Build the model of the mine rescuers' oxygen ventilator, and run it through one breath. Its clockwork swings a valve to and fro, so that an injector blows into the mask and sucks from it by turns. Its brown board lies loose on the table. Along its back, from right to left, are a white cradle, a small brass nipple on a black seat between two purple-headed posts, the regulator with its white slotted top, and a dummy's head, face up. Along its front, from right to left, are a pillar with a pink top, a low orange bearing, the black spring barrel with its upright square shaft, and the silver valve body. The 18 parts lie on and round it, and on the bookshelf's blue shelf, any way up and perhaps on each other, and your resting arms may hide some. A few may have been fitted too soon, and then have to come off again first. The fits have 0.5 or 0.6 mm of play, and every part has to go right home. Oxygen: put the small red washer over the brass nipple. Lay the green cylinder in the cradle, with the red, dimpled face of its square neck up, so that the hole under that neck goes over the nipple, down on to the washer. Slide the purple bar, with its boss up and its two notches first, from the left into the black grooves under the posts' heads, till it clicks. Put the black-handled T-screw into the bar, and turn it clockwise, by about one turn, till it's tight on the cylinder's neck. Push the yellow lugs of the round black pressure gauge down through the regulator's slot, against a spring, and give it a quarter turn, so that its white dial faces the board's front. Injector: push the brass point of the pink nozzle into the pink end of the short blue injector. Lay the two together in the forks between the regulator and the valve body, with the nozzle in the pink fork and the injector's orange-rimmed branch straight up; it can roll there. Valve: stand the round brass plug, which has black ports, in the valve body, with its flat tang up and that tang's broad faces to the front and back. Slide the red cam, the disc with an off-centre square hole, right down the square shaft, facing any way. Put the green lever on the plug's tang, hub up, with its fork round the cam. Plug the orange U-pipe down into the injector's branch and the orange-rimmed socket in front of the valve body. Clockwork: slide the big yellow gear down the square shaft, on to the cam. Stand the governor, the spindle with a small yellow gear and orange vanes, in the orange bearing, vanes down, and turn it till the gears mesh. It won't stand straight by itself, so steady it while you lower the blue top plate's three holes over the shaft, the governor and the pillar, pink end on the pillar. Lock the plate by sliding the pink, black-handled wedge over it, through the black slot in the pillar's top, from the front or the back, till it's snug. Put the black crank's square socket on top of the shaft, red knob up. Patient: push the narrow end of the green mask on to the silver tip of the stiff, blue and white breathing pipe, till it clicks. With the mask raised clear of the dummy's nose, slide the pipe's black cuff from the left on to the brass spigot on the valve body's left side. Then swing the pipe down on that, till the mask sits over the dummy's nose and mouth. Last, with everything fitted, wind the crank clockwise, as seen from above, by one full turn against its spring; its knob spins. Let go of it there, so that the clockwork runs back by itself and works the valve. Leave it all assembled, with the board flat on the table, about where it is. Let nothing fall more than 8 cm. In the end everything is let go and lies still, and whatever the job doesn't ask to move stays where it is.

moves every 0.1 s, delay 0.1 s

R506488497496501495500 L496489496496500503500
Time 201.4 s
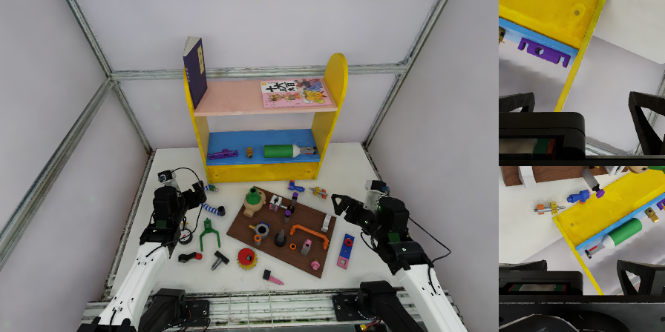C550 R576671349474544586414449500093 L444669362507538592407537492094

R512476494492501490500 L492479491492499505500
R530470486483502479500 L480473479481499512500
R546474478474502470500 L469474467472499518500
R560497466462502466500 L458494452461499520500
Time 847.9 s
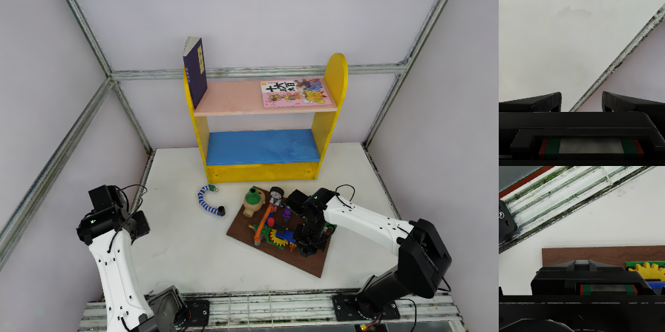C550 R542701313490596474410502543016 L410670322479591537411498454054

R499499500501500500511 L557495541490535498500
R500499501501500499509 L567512544479539497500
R500498502 L567521542472539497500
R501492503 L565526539467536500500
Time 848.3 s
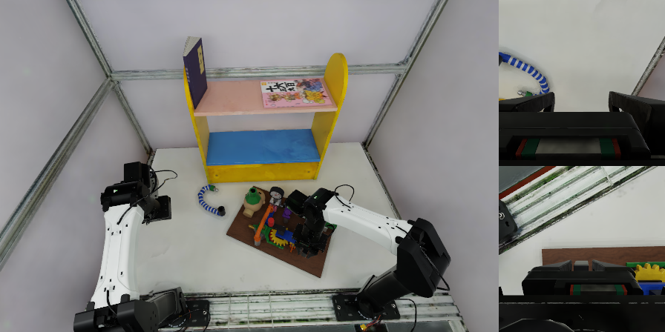C550 R542702312490596473410503543027 L430671339496596527400497493054

R502485505 L563527536465533502500
R503471508 L562531532470530504500
R503460513504500501500 L560534528475527505500
R511456514506498503500 L556539523480523505500
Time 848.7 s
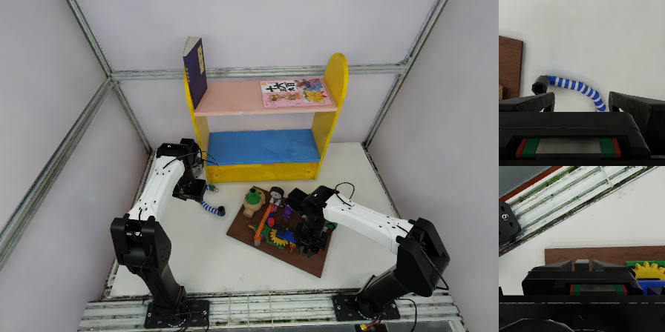C550 R542696314490596473410503544027 L451682356498600499404498528054

R520458512508495503500 L554542524483520505500
R542459511518486506500 L537549514485514506500
R560455512529478509500 L523553504485509506500
R575458513538475505500 L506543493488505505500
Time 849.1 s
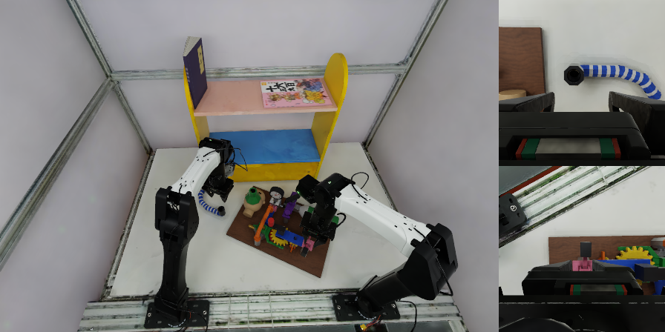C550 R551685319482597483409490539027 L468697364493599485411500545054

R582466512540474498500 L498532494493502503500
R583477512538478488500 L496519493496502502500
R584482515535482481500 L497511495497502502500
R584484515530490475500 L498504497
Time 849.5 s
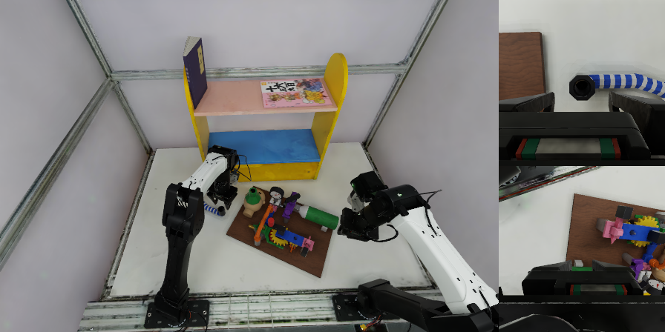C550 R577676321483597517405480522027 L468705363491598481411501546054

R585483517526496472500 L498502496498501502500
R585483518519506473500 L497502495497501502500
R587484519513514476500 L497502494497501502500
R576485518509516481500 L497501494497501502500
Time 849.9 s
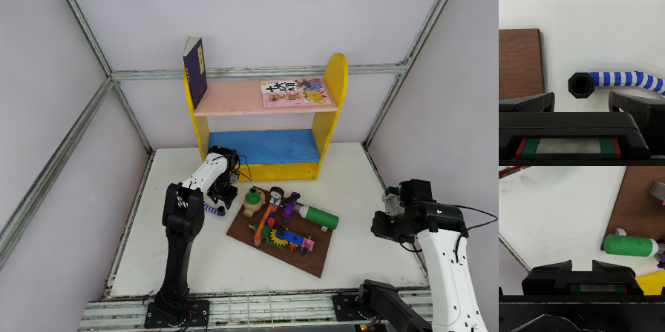C550 R603674323506594533405495531027 L468705364491598482411501546054

R565486517507516486500 L497501494497501502500
R542484516508509488500 L497501493497501502500
R527481514509504490500 L497501493497501502500
R515479511509501490500 L497501493496501502500
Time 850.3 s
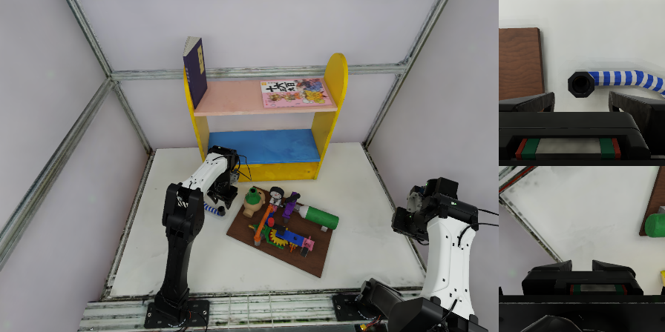C550 R616676325514595529410500543027 L468705364491598482411501546054

R511480510509500491500 L497501493496501502500
R511481509508501491500 L497501493497501502500
R510481508508501492500 L497501493497501502500
R510482508508501492500 L497501493497501502500
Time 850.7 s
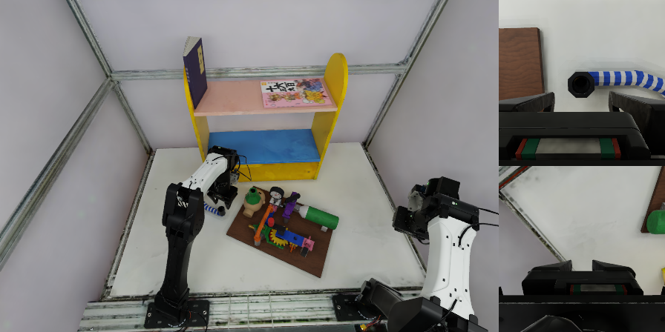C550 R617675325515594530410501543027 L468705364491598482411501546054

R510482508508501492500 L497500493496501502500
R510482508508501492500 L497500493496501502500
R510482508508501492500 L497500493496501502500
R510482508508501492500 L497500493496501502500
R509483507507500493500 L497500493496501502500
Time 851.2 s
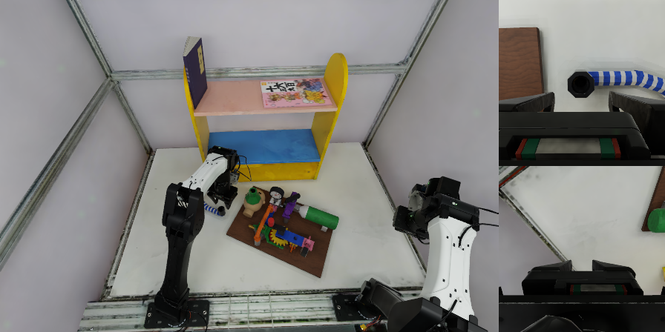C550 R617674326517593532410502543027 L468705364491598482411500546054

R506488504505500495500 L498500494497501502500
R504495502502500497500 L499501496
R502499501 L500501498
hold
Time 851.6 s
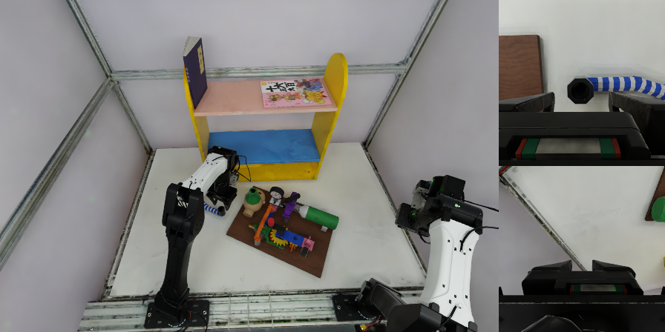C550 R619671327521591536410503544027 L467705362490597480411500546054

hold
hold
hold
hold
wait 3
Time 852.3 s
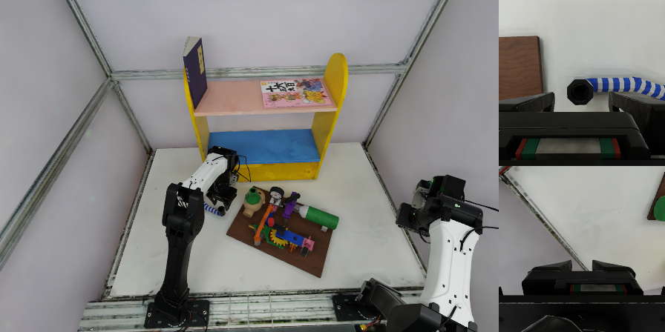C550 R619671327522591536410504544027 L467705362489597480411500546054

hold
L500504500
L499507499
L499509499499500499500
L499511498
L501512500
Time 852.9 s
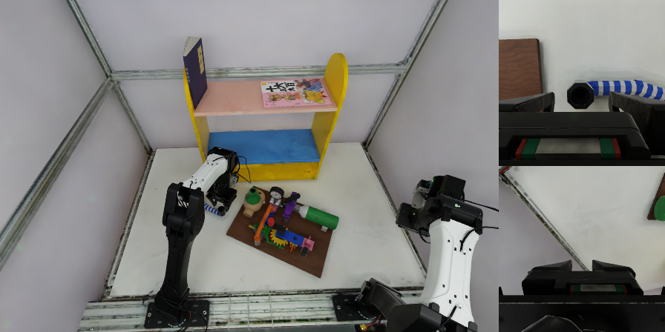C550 R619671327522591536410504544027 L467707361489597478412500547054

L501513500
L502510501
L502510501
L502510501
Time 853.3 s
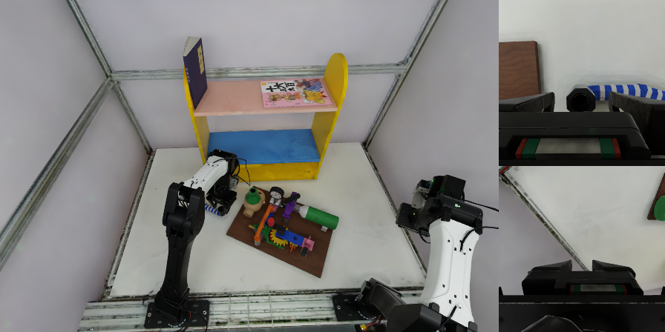C550 R619671327522591536410504544027 L466709361489597478412500547054

L501512500
L501512500
L501511501
L502509502
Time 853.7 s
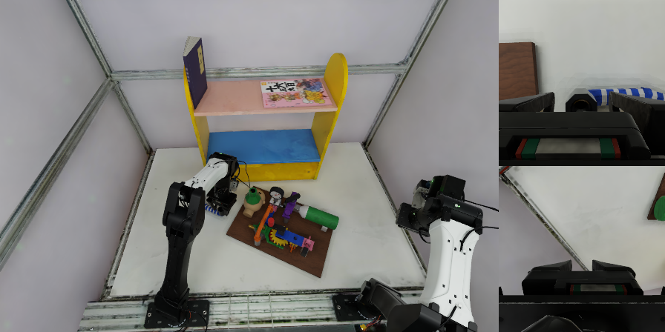C550 R619671327522591536410504544027 L466713360488597477412501547054

L502505503
L502503502
L502502501
L502501501
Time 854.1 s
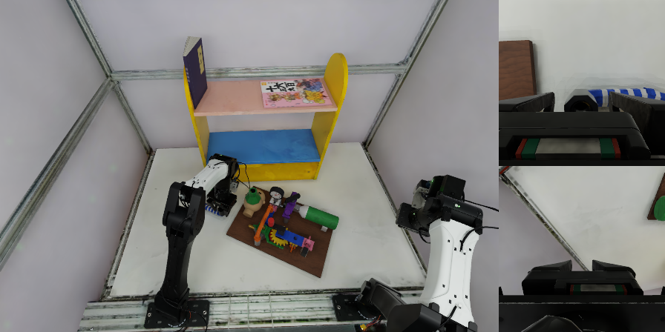C550 R619671327522591536410504544027 L466714360489597477412501547054

L502501501
L502500501
L502500501
L502500501
L502500501
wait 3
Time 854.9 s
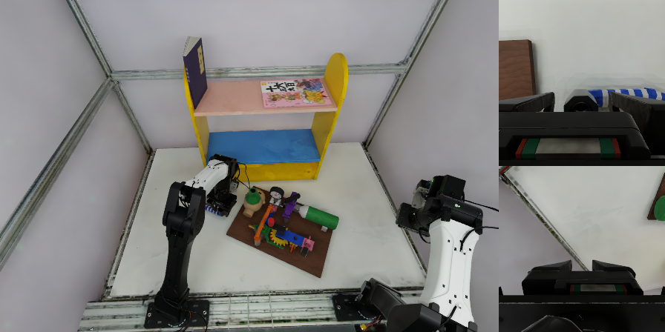C550 R619671327522591536410504544027 L466714360489597478412501547054

L501498501
L501498501
L500497501
L500497500
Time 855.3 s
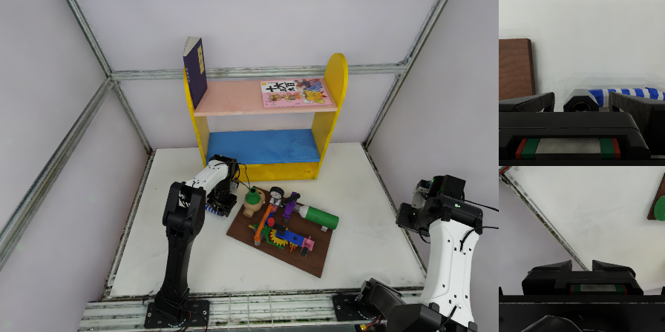C550 R619671327522591536410504544027 L466715360489597478412501547054

L500497500
L500496499
L500494499
L500494499501501500461
L500494500501501500461
L500494499501501500478
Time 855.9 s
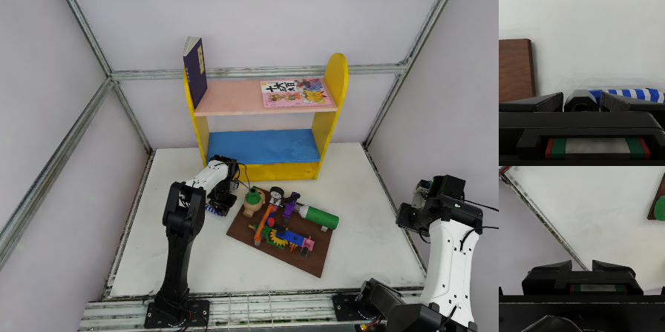C550 R619671327522591536410504544027 L466715360489597478412501547027

L500494500501500500489
L500494500501500500489
L500494500501500500489
L500494500
L500494500
L499494501
L499495501
L499495501
L499495501
L499489501
L499483501
L499470500
L499459501
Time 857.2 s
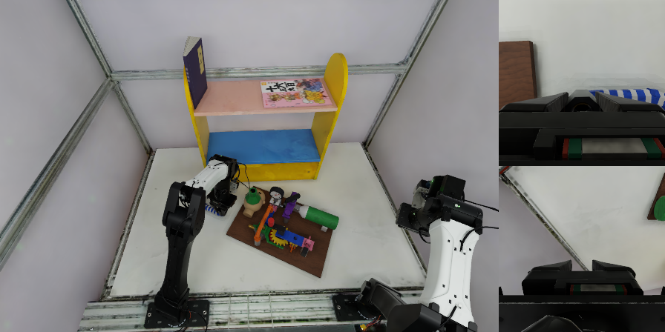C550 R619671327522591536410504544027 L466713360489597477412501547027

L499465500
L498476498
L497489496
L498496497
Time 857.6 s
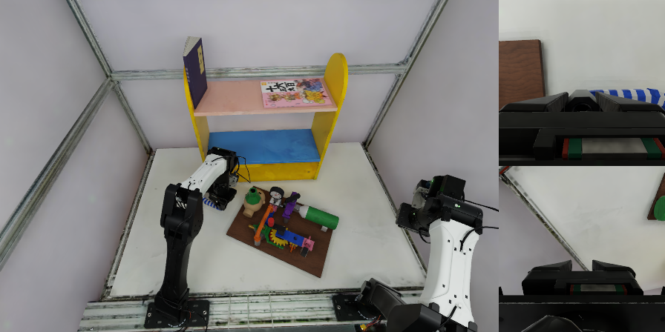C550 R619671327522591536410504544027 L466705360490597479412501547027

L498497500
L499497501
L499497502
L499498502
L499498502
L499498502
L499498502
L499498502
L499498502
L499498502
L499498502
L499498502
L499498502
L499498502
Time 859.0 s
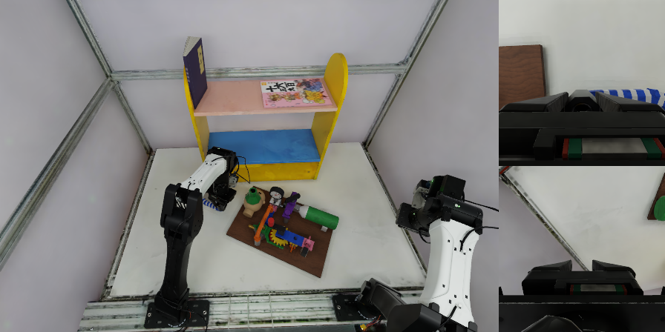C550 R619671327522591536410504544027 L466704360490597479412501547027

hold
hold
hold
hold
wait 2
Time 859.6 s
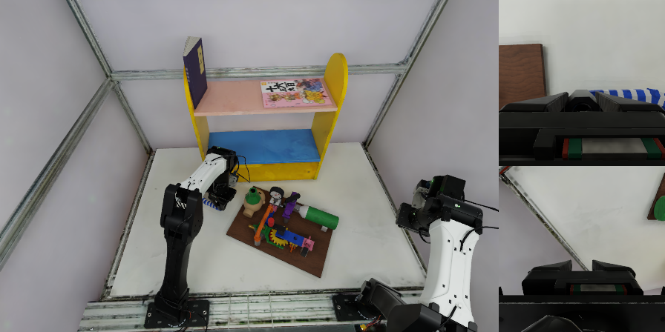C550 R619671327522591536410504544027 L466704360490597479412501547027

hold
hold
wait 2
R488492496500496500524 L502492498502493499490
R476485492500491500524 L503483496504486497490
